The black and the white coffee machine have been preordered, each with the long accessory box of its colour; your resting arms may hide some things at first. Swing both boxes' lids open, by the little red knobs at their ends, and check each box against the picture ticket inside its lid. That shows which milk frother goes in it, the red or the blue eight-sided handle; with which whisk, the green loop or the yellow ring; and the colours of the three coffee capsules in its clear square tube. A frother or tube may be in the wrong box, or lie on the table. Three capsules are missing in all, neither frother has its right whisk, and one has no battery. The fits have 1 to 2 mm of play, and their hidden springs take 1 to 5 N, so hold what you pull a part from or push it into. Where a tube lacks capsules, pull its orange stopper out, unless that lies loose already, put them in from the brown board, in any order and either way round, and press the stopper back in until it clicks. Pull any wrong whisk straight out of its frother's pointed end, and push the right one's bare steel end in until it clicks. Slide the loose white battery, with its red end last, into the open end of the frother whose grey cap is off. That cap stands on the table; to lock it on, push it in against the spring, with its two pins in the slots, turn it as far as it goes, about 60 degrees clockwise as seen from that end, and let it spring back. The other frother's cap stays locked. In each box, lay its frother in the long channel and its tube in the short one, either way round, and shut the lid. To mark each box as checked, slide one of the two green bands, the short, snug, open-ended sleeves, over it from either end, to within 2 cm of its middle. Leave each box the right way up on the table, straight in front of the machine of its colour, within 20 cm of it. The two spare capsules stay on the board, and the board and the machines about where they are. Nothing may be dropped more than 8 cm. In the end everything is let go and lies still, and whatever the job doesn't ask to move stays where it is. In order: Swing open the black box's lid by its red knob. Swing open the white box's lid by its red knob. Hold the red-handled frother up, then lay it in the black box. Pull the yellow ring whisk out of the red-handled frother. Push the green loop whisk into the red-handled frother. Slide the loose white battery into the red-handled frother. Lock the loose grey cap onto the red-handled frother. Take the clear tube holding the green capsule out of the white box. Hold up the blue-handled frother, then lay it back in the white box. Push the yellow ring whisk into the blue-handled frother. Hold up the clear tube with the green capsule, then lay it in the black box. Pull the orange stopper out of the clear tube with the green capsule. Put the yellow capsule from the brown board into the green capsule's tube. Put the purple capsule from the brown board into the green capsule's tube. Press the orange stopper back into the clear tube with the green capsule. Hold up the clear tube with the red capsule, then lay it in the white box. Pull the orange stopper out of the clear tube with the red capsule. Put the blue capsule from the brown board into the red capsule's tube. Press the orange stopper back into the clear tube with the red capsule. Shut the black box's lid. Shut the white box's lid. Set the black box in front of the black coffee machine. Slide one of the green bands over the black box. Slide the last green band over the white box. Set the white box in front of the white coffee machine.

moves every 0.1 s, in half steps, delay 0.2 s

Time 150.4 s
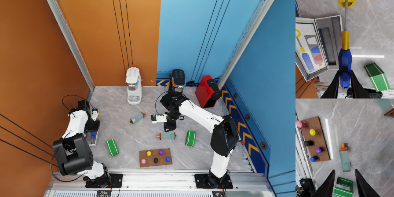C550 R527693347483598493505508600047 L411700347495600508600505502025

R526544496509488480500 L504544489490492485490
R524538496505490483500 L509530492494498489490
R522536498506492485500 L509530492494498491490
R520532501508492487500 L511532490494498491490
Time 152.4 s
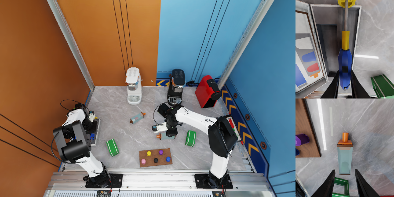C550 R533706346501600501491499600047 L407711349500600503600499510025

L506504489
L505504493
L501502496
hold
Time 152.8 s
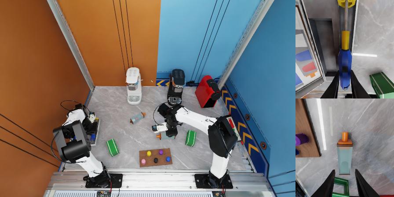C550 R533706346501600501491499600047 L408712348502600501600497509025

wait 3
R500500500500500500510 L500502502
R500500500500500500510 L500504502
R500500500500500500506 L500506500
L498508502500502502490
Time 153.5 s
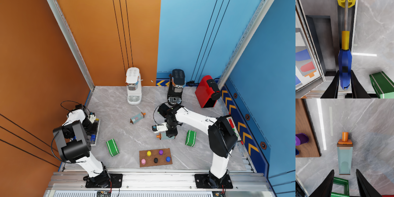C550 R533706346501600501491499600056 L408712347503600500600497509025

R500510500500502500500 L499508504
R500518500 L497506507
R500526500500504500500 L497508507505504503490
R496530503 L497508509505504503490
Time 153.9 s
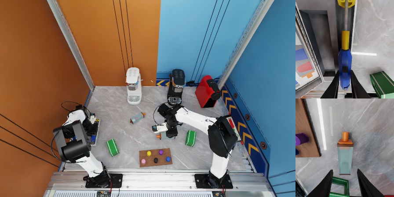C550 R534707345502600500491500600056 L409713346503600500600497508025

R495522505 L497506509505504503490
R495522507 L496502511505502505490
R493518507 L496504511505502505490
R495520507 L496504511505502505490
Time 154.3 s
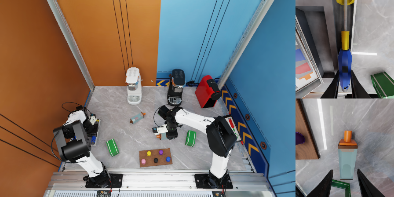C550 R534710345502600500491500600056 L409714346503600500600497508025

R495522505 L493504509503502506490
R495522505 L493506509503502506490
R495522505 L493508509503502506490
R495516507 L495508509503502506490
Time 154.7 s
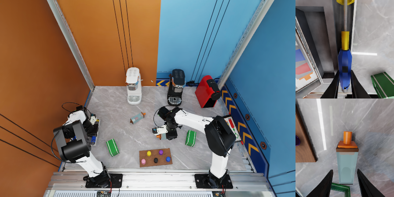C550 R534713345502600500491500600056 L409714346503600500600497508025

R495510505 L495508509503502506490
R495506505 L495508509503502506490
R497504505 L495508509503502506490
R496504503 L495508509503502506490
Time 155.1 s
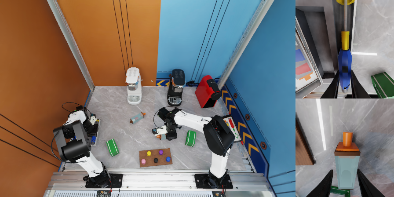C550 R534715345502600500491500600056 L409714346503600500600497508025

R496504503 L497508507
R498504502 L497506507
L497508507
L499506506
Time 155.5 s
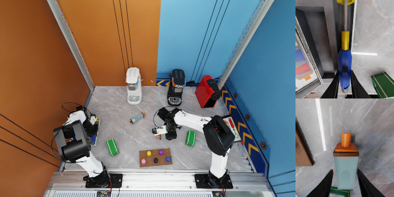C550 R533715346501600501492499600056 L409714346503600500600497508025

L499506506
L499506506
R500500500500502500460 L499504504
R500500500500502500460 L499500504500500502490
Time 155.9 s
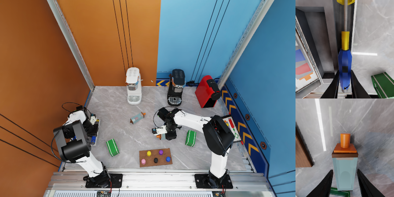C550 R533715346501600501493499600048 L409714346503600500600497508025

R500500500500500500461 L499498506
R500500500500500500466 L497496509500500500490
R500484500500500500466 L496498511
R500470500500500500466 L496498511
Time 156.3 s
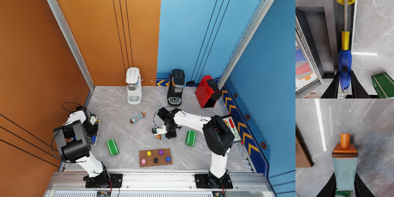C550 R533715346501600501493499600036 L409714346503600500600497508025

R500460500 L494500511
R500460500 L496498511
R497456505 L496500511
R495454505 L496500511
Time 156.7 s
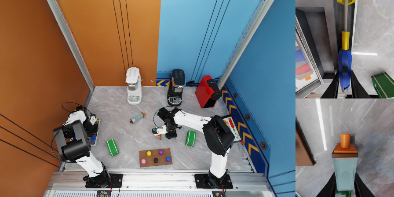C550 R534714345503600499493501600036 L408715346503600500600497508025

R495450507 L496500511
R493448507505500505490 L496500511
R493446507505500505490 L495502509
R493444507505500505490 L497502507
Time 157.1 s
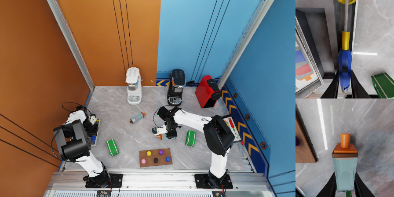C550 R534712345504600498493502600036 L408715346503600499600497508025

R493448507507500505490 L499502504
R495454507507500505490 L499502504
R495458505507500505490
R495458507507500507490
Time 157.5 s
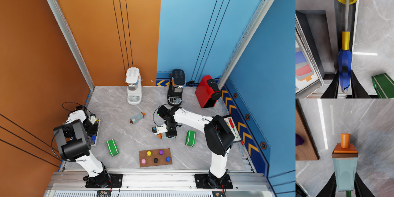C550 R534710345504600497493503600036 L408715347503600499600497507025

R493458507507500507490
R493458509507500507490
R493464507507500507490
R495478505505500505490
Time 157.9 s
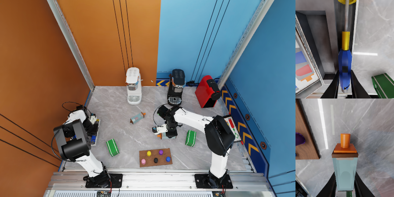C550 R534707345503600499493501600036 L408715347503600499600497507025

R500494500
hold
R500506500
R498506500
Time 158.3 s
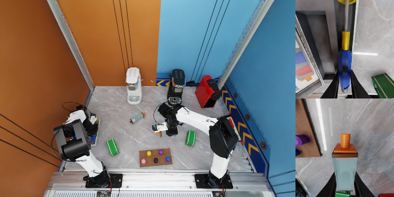C550 R533705345501600501493499600036 L408715347503600499600497507025

R498506500
R498504500
R498504500
R498504500
R498504500
R498504500
R498504500
R498504500
R498504500
R500504500
R500504500
R500504500
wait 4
R501470504497498509490 L500502500500500500514
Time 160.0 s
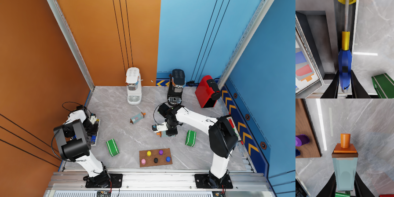C550 R533705346501600501493499600036 L408715347503600499600497507025

R501442506497496517490 L500502500500500500509
R500418510496494523490 L500502500500500500508
R500414512497492533490
R501416506497488543490 L501498496
R500436498496488539490 L501470496
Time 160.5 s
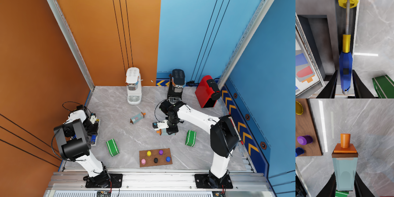C550 R533698349490599498493501600036 L408715348502600500600498507034

R495452495496486535490 L501440496
R491468491496488527490 L514414496501494492500
R490474489496488525490 L525396494499486484500
R492476491499492520490 L534406484499484480500
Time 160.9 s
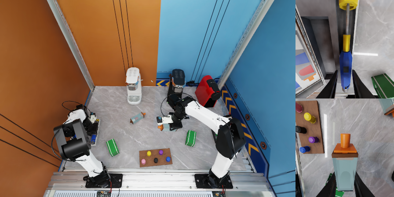C550 R533693350477597496490502599036 L407711349502600500600498507034

R495476493501492520490 L559422478497484478500
R497476494501494520490 L583438474496484476500
R495474497501494520490 L601444476496482476500
R495476497503496518490 L580450483499484482500
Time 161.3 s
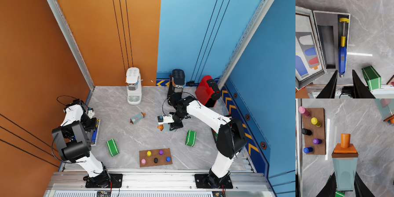C550 R533692349470595492487504599036 L414701350510599501599490514034

R495476497503494518490 L578450483499482482500
R495476495503494518490 L580452483499482482500
R495474497503494520490 L593448485499482480500
R495476497503496518490 L577454486499484484500
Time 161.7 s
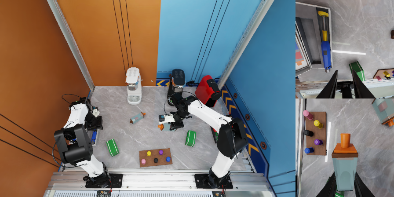C550 R533692350465593491486504599036 L426697350517599501597483519034

R495474495503496518490 L574454484499482484500
R495474495503496518490 L579452485499480482500
R495474497501494520490 L591448485499480482500
R495474497503496518490 L573452486499484484500
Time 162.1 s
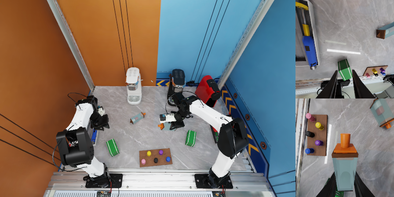C550 R533691350460591491485504599036 L438693350523597502594477524034

R495476497503496518490 L571450487499482484500
R493476495501494518490 L575448488499480482500
R493474495501494520490 L587444488501480480500
R495476495501496518490 L571448489501484484500
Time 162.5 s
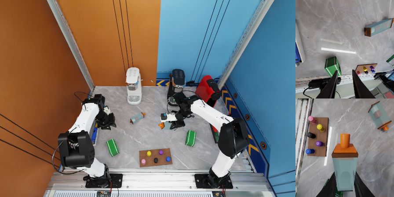C550 R533691351457590490484503599036 L448690349528596502592473529034

R495476495501496518490 L569448491501482484500
R493476495501494520490 L574448494501480482500
R493476495501494520490 L588444494503480479500
R493478493501496518490 L568448497505484483500
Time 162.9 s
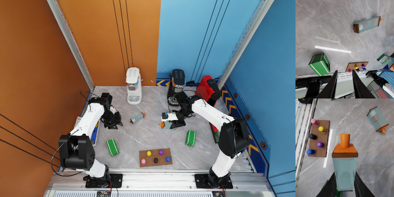C550 R533689351452587489483503598036 L461686349535594502588467535034

R493480493501496518490 L567446499505482483500
R495480493499496518490 L571444503505480481500
R495478495499494520490 L587442500505480479500
R495478495501496518490 L569446499505484481500
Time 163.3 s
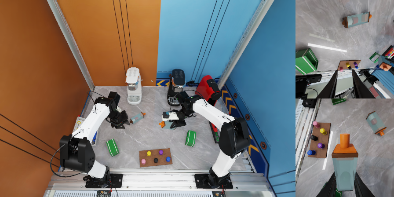C550 R533689351448585488482503598036 L471683349539592504584463540034

R493480493501494518490 L567444501505482481500
R493482493499494520490 L571442503505482481500
R493482495499494520490 L584438503507482479500
R495484495499496518490 L569444501505486481500
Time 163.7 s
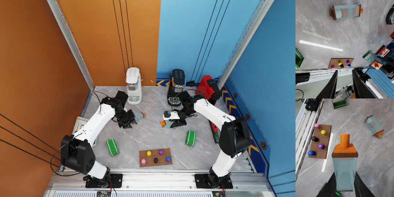C550 R533688352443581487480502598036 L484679348545589506579458545034

R493484493497496519490 L565446504505482481500
R493486493497496519490 L570444505503480481500
R493486493497496521490 L584442505505482479500
R493490493497496517490 L566450508505484483500
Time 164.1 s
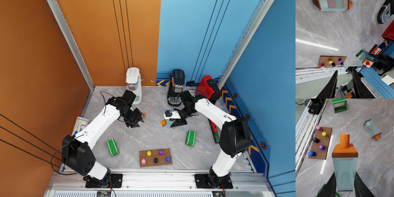C550 R533687352440579487479501598036 L494675348549587509574453549034

R493494493497496519490 L565456512503482483500
R493498495495496519490 L567462514501482484500
R493502497495496521490 L575460512503482483500
R493502497495496517490 L561460512504484485500
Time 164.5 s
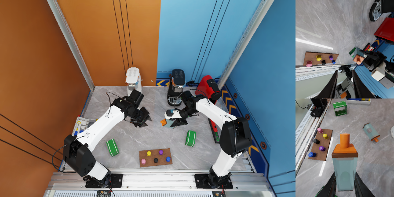C550 R533686352436576486478500598036 L505670347555583511567448553034

R493504497495496519490 L545476517504486489500
R491504495497494519490 L534490521505488491500
R493504497497496519490 L529500520505492495500
R493504497497496517490 L525502516505494495500
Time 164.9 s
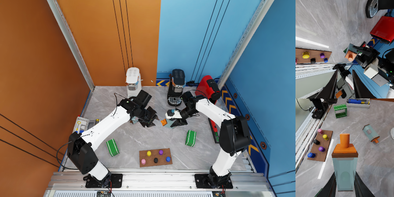C550 R534688353433572484477500597036 L515669348559580513562445556034

R493502497497496517490 L518504513506496497500
R493498495496498515490 L510498511506496497500
R493500495496498515490 L507502507504496497500
R495502495495498517490 L507506507
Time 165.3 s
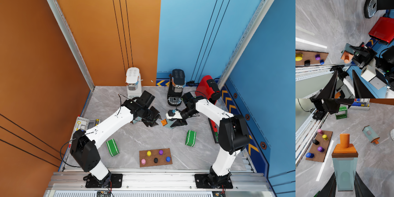C550 R534690354430570484476499597036 L518671349559579515561444556034

R495504497495496517490 L509510505
R495508497495496517490 L509510507
R495504495495496517490 L507506505
R493498493496498515490 L503502506
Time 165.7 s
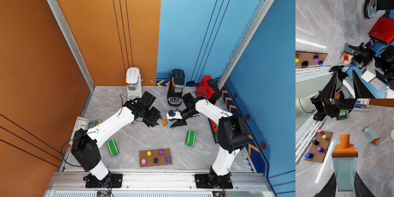C550 R534692354429568482476499597036 L519672350560579515560444557034

R493492493496498513490 L501498504
R495492493496500511490
R495490493496500511490
R495492493496500511490
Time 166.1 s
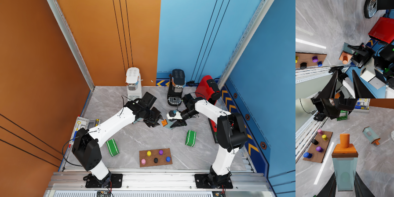C550 R533692354427566482475499597036 L520673350560579515560443557034

R495492493497500509490
R497494494499500506490
R497496496 L500496500
R500496498 L500494498
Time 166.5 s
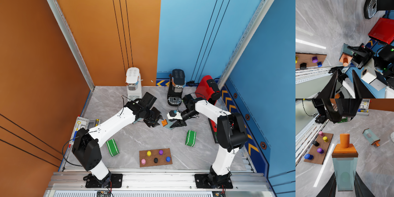C550 R533692354425563481475500597036 L520673351559579516560443557034

R500496500 L500494498
R500496502 L498496498
R502496500 L498496498
R502496500 L498494500
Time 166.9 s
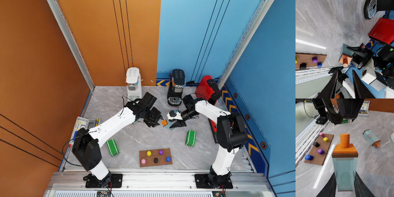C550 R533692353424562481475500597036 L520674350559579516560444557034

R502496500 L500492500
R500496500 L500492500
R500496500 L500492500
R500496500 L500492500
L500494500
L500494500
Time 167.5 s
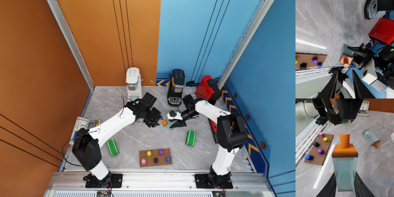C550 R533692354424562481475499597036 L520673350559579516560443557034

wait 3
L507506505502500498500
L513514508
L513514508
L515522506502500498500
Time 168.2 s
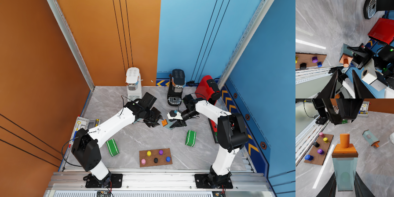C550 R533691354424562481475499597036 L520672351561578518559442556034

L515532504
L515536504
L513530504
L513532506
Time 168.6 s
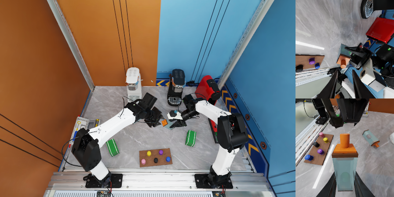C550 R533691354424562481475499597036 L522673351562576519558440555034

L513538506
L515544506495500505500
L513546506495500505500
L511544504495500505500
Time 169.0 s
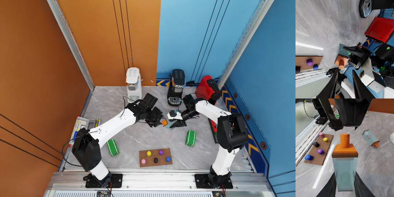C550 R533691354424562481475499597036 L523674352563575519557438554034

L507538503495500505500
L504534501495500505500
L504534501495500505500
L504534501495500505500
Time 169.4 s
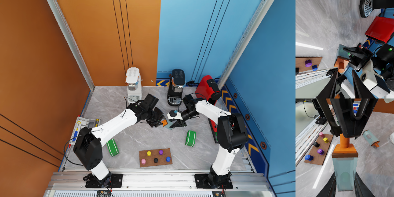C550 R533691354424562481475499597036 L524674352563575519557438554034

L504534501495500505500
L502530500495500505500
L502518500
L500504500
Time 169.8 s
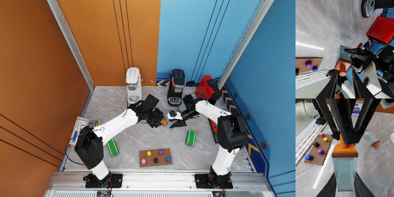C550 R533691354424562481475499597036 L524678352562577517559441555034

hold
L500498500500500500466
L500498500500500500466
L500498500500500500485
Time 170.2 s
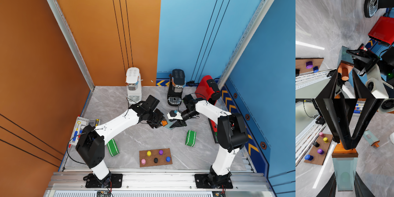C550 R533691354424562481475499597036 L524679352561577517559441555015

L500498500500500500485
L500498500500500500485
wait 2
L496494499
L494492499
L491488497
L488484498
L483478497
L481474493
L474464490
L466454489
L455442487
R505502503 L449432486
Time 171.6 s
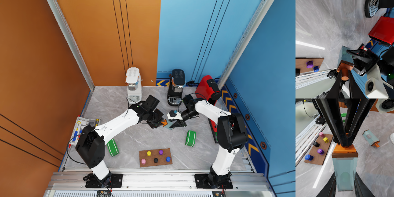C550 R532691353423561480474499597036 L524678352561578516559442556015

R509506505 L456438489
R509504505 L466452491
L483472493
L489482496
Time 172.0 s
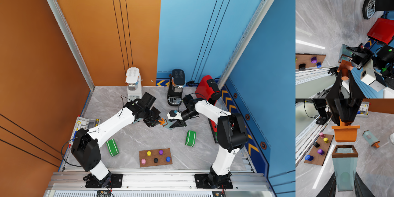C550 R533691354424563481475499597036 L519672351561578517558442556015

R495498497 L491480497
R495498497 L492478499
R495498497 L494478501
R498498498 L496480501
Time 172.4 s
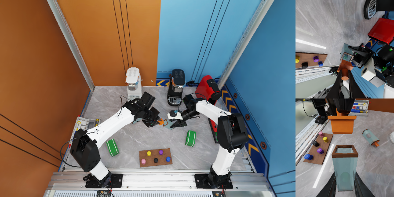C550 R533692354424563482475499597036 L518672350560579516560443557015

L500486498
L502494498
hold
hold
